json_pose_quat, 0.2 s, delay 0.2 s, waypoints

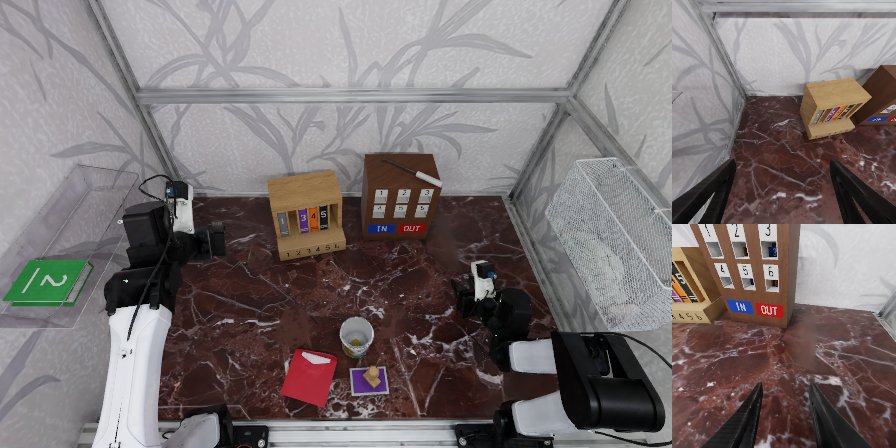R 351 -279 88, 92 23 -31, 24 -97 0, 49. L 339 338 331, 86 1 -50, 1 -100 0, 93. Camera -119 59 889, 64 0 -77, -1 -100 0
{"right": {"position": [0.351, -0.279, 0.088], "rotation": [0.074, -0.803, -0.099, -0.583], "gripper": 0.049}, "left": {"position": [0.339, 0.338, 0.331], "rotation": [0.002, -0.867, -0.004, -0.498], "gripper": 0.093}}

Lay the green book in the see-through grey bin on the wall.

{"done": true}
